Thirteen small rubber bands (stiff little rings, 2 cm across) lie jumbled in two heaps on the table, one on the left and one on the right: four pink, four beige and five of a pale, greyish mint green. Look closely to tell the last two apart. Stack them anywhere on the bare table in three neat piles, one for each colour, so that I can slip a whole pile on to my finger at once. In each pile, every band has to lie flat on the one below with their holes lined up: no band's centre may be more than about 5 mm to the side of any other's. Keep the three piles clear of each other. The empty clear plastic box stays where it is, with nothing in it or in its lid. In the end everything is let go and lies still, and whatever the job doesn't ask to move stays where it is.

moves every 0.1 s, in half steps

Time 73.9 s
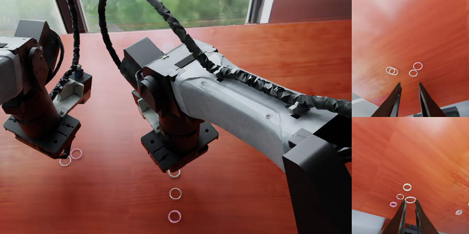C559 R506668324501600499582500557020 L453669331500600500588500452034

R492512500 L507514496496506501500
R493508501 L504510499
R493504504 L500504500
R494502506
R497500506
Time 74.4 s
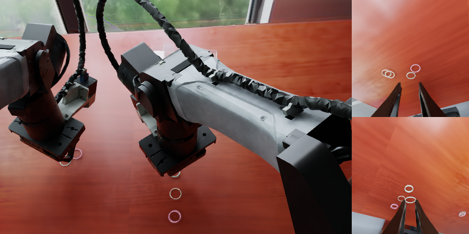C559 R505669323501600499583500556020 L454671330500600498587499451034

R497500506
R497500506
R497500506
R497500506
R497500506
R497500506
R499500504
R499500504
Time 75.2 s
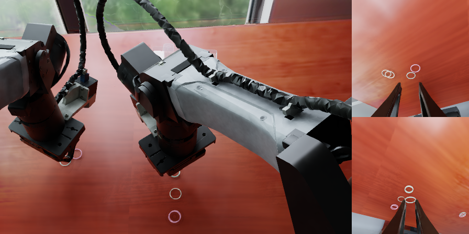C559 R505670324501600500583500556020 L454671330500600498586499450034

hold
hold
R499506501 L501508499
R497516497 L503516497
R499524496 L503524497
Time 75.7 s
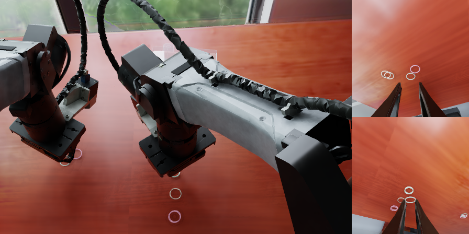C559 R505671323501600500583500556020 L455672330500600498586499449034

R496526496 L503526497
R494524500 L503524500
R494520503 L501522501
R496512504 L500514503
R496506504 L500510503
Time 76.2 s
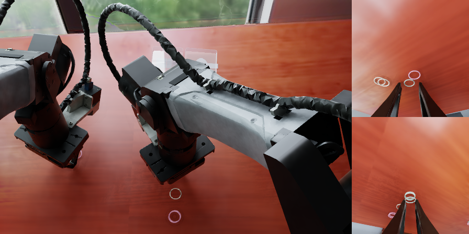C559 R505675323501600499583500556020 L455676330500600498586499449034

R496502504 L500504503
R497500503
hold
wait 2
L500502497
hold
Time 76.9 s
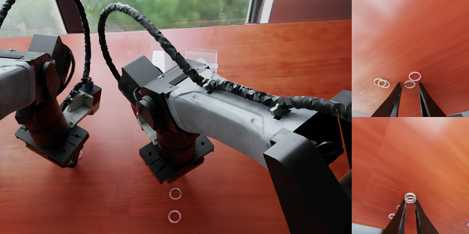C559 R505675323500600500583500556020 L455676330500600498586499449034

hold
hold
hold
R500500500500500500516 L500500500503498500482
R500500500500500500516 L500500500503498500482
R500500500500500500510 L500500497501498499490
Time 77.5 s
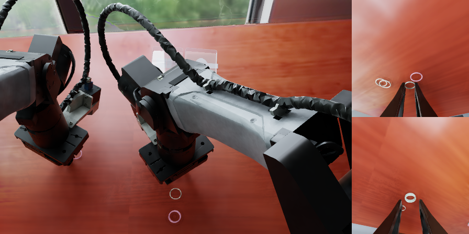C559 R505675323500600500583500556035 L455676330499600499586500449019

L501500496
L501500496
L501500496
R500488500 L501482496
R500474500 L501464496
R508464503 L510448496
R517454508 L517434500
R552450524501506501500 L551430505506500497500
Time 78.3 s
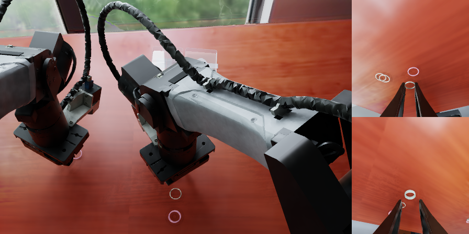C559 R506674322502600498583499556035 L456673329499600498586500449019

R585446534504510501500 L578436504506498497500
R628448550507516504500 L609450498506498497500
R652452552508516503500 L624460494504494496500
R660462549507514501500 L630468497504490496500
R660470549507510501500 L632476498503488497500
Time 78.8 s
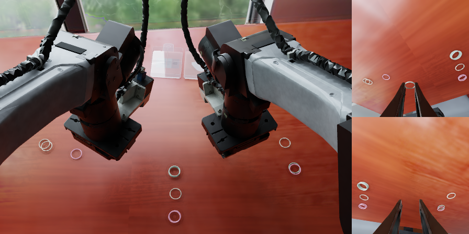C559 R532670332501600499591500541035 L479666329500600502584501445019

R647474545507506501500 L622484497500486497500
R635472540507504501500 L609488495500486497500
R603472532507500501500 L585486497500486497500
R579470531508498500500 L565486500500488497500
R540480522506494500500 L542496497499490499500
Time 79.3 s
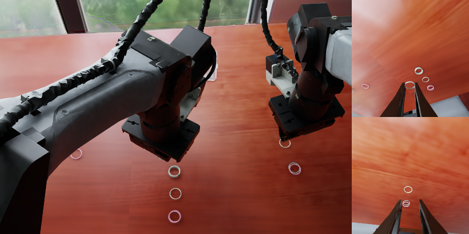C559 R556669338500600500594500533035 L499665328501600503585501448019

R513494513503492500500 L527508493496492501500
R494506503500492500500 L517514489496496501500
R489512500499494499500 L513516490
R487512499499494499500 L511512494497498500500
R490512499 L507512493
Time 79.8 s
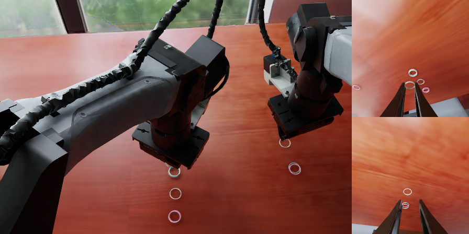C559 R555670339500600500593500536035 L502668325499600500586501450019

R496508499 L506510497
R500506500 L506506497
L506504500
L504504499
L504502499
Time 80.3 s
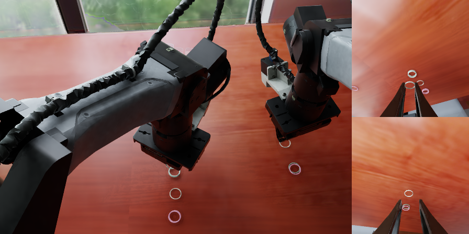C559 R554671339500600500593500537035 L502669325499600500587501450019

L504502499
L504502499
L504502499
L504502499
L504502499
L503502500
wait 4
R499506499 L504506501
R497514497 L506514500
R497520497 L506520500
R496524499 L504524499
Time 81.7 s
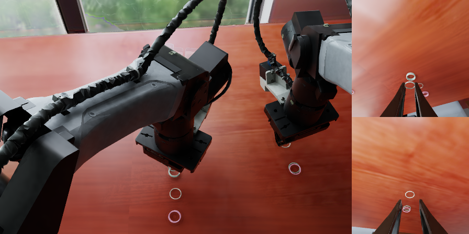C559 R554673338500600499593500537035 L503671325499600499587500450019

R497522503 L504524499
R499520504 L503524500
R500514506 L503516500
R500508506 L503510500
R500504506 L503504500
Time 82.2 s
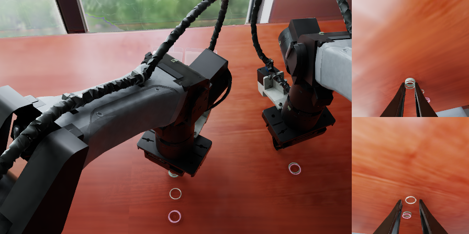C559 R554676338500600499593500537035 L503674325499600500587500450019

R499502504
hold
hold
hold
hold
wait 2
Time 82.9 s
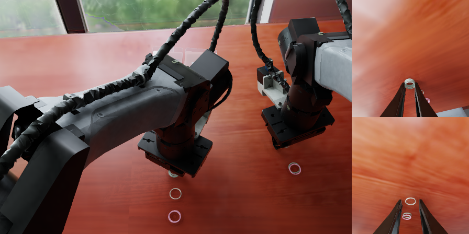C559 R554676338500600500593500537035 L503675325500600500587500450019

hold
R501500501500500500481 L500500500500500500516
R501500501500500500481 L500500500500500500516
R500500500500500500490 L500500500500500500510
hold
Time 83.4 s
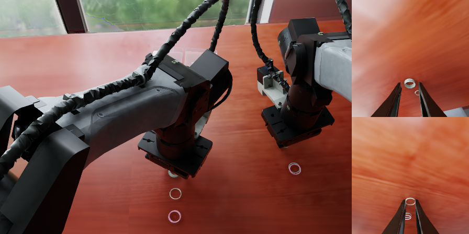C559 R554677338500600500593500537020 L503675325499600500587500450034

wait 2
R500482500499500501507 L499486499
R500466500 L500474500
R493452496 L489464503500496500500
R484442496 L482454507501490499500
R452442483 L439450519504468499500
R422440471506500503500 L403444527506450497500
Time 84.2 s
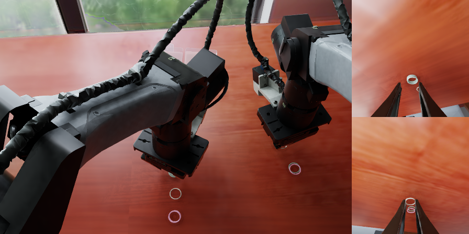C559 R550673336501600496593501538020 L500673324499600497590500456034

R389442458508502503500 L353446540508426497500
R372452447508504503500 L326456539507414499500
R368466437506508503500 L318468536506408500500
R370474436503512503500 L318472536506406500500
R382474443504514504500 L333474535508412500500
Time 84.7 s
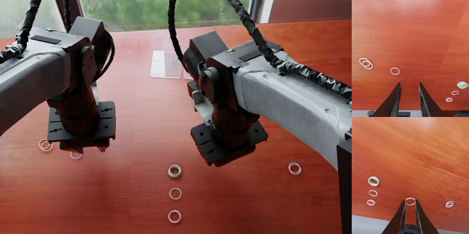C559 R522669325501600499591500542020 L464669333500600498599500513034

R392472450504516504500 L347472532508420500500
R414472465506516506500 L383474525508436500500
R431470479506516506500 L410474523508450500500
R455484489503512506500 L453482519507470501500
R473498490500510503500 L483492514504484501500
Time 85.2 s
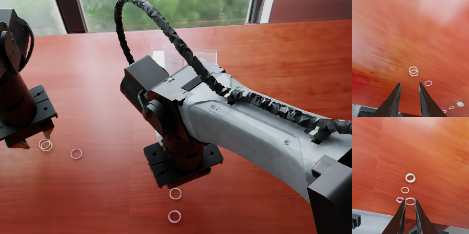C559 R507667317500600501592500539020 L444668335501600499587500549034

R486510492497506500500 L503502508501494501500
R487514493 L510508507
R489512494 L511508506
R491510494 L508508503501502501500
R494506497499500501500 L504506501
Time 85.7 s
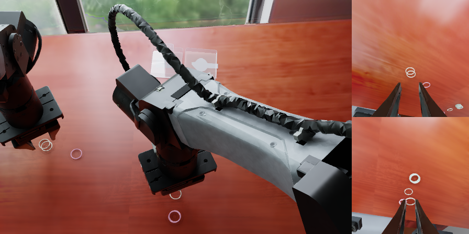C559 R505670315501600500593499537020 L446670336501600499587500550034

R496504499
R496500501
R496498501
R496496501
R496496501
R496496501
R496496501
R496496501
R496496501
R496496501
R497496503
R497496503
R497496503
R497496503
R497496503
R497496503
R497496503
R497496503
R499496501
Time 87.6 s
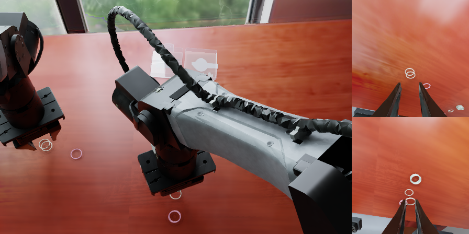C559 R505670315501600499593500537020 L446671336500600499587500549034

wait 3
R500508497 L501506499
R499516496 L503514497
R499524493 L504520496
R500532489 L504524499
R506536486 L504522501
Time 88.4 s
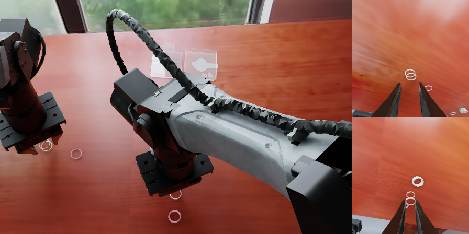C559 R503672315499600501593500538020 L446673335500600499587500549034

R506536489 L503524503
R507532490 L503518503
R506526491 L501516501
R507522490 L501512501
R507518490 L501512499
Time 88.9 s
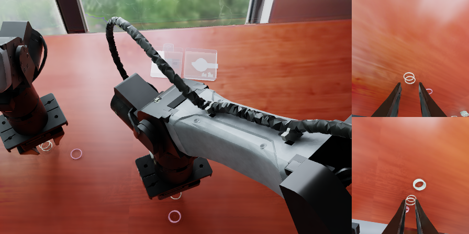C559 R503674315499600502593501538020 L446674336500600500587500549034

R508518489 L501512499
R510518487496502496500 L501512496
R510518487496502496500 L501512496
R510518487496502496500 L501510496
R510518487496502496500 L501510496
R511518489496502496500 L500510497
R510514490 L500510497
R507512493 L500510497
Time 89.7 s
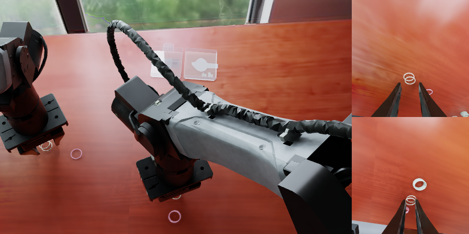C559 R503675315499600501593501537020 L446675336500600500587500549034

R506512494 L503510497
R507512493 L501510499
R507512493 L501508499
R507510493 L501506499
R507512493 L501506499
R507510493 L501506499
R507510493 L501504499
R507510493 L501506499
R507510493 L501506499
R507512493 L501506499
R506510494 L501504499
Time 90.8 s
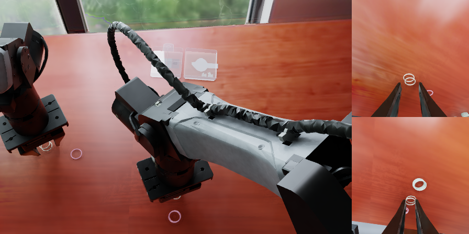C559 R504675314500600500593500537020 L447675335500600500587500549034

R504508496 L501504499
R503504497 L501504499
R503504497 L501504499
R503504497 L501504499
R503504497
hold
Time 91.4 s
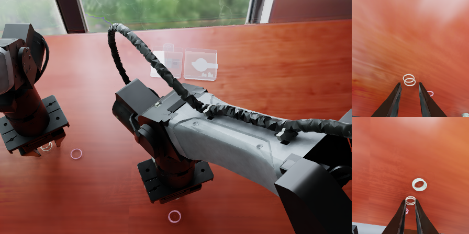C559 R504676314500600500593500537020 L447676335500600499587500549034

hold
hold
hold
hold
hold
R500500500500500500516 L500500500500500500482
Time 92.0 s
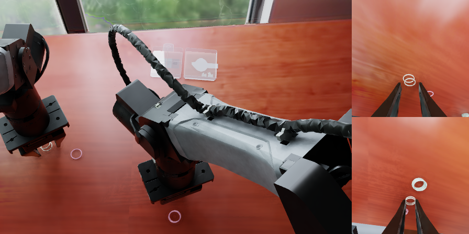C559 R504676314500600500593500537023 L447676335500600499587500549031

R500500500500500500516 L500500500500500500482
R500500500500498500510 L500500500500500500489
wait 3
R500486500 L500484500500500500507
R500470500 L500468500
R510460501 L506454500500502500500
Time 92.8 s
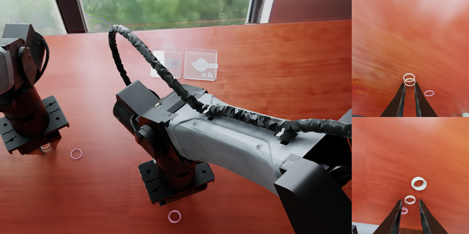C559 R505676313501600499593499537035 L447675335500600498587501549019

R518448507501502501500 L514444500503506500500
R554444517504504501500 L544444490504518499500
R588440528506506503500 L568444477504528499500
R633448536507510504500 L599450466507540499500
R661462533504508501500 L616460457506548497500
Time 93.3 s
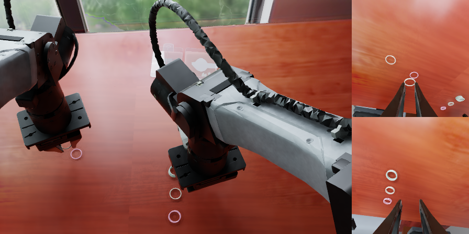C559 R519670317500600499595500530035 L460669332500600499594500535019

R671474529503506500500 L628472447504554499500
R667478530506502500500 L631478444503558497500
R653478528507498501500 L628480447503558497500
R640478526507496501500 L623478450503556497500
R609478524508492500500 L609476458504550496500
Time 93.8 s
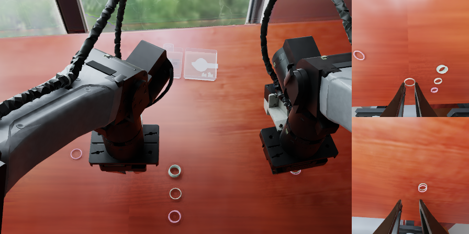C559 R552669322500600498598501519035 L487668320500600499600500496019

R585480519508490500500 L602476468504544496500
R544486513507488499500 L578480481504534496500
R516494510506490500500 L559488486501526499500
R499500507504492499500 L535500487500518500500
R493506504503494500500 L523506489499512501500
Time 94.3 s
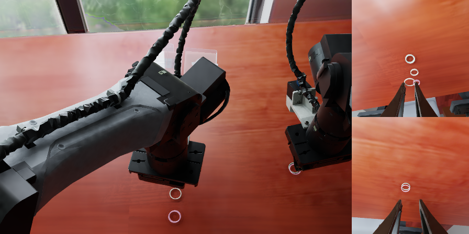C559 R559669324499600499598501522035 L501667315501600501597499477019

R490510501 L514512491499508501500
R492510500 L510514493
R496506501 L507512496
L506512494
L503508497
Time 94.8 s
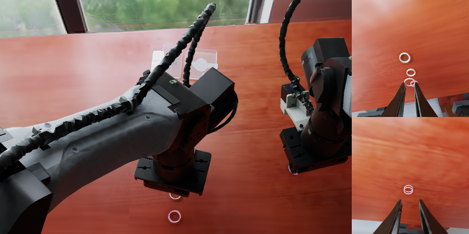C559 R558671324499600500597501524035 L503669313500600499597500474019

L501506499500500500500
hold
hold
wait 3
R499508499 L501508499
R496516496 L500516497
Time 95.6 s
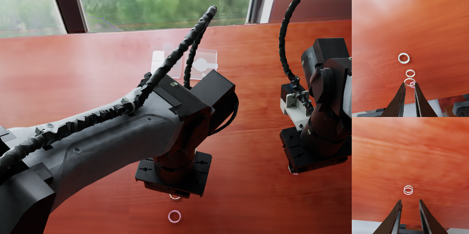C559 R558671323499600500597501524035 L503670313500600499597500474019

R494522497 L500522494
R493524499 L500524494
R497522503 L503522497
R497520503 L503520500
R499514504 L504514501
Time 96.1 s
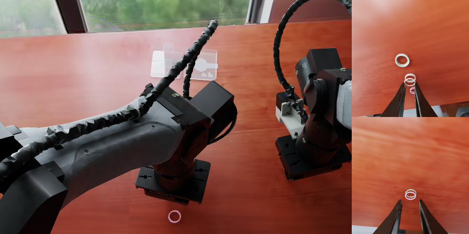C559 R557675322499600499597501525035 L503675312499600499597500474019

R499508504 L503508503
R499504504 L503502503
hold
hold
hold
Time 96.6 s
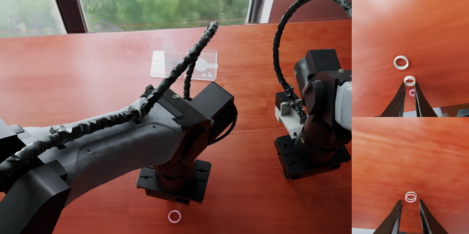C559 R557676323499600500597501525035 L503675312500600499597500474019

hold
hold
hold
R501500499499500499481 L499500499499502501516
R501500499499498499481 L499500499499502501516
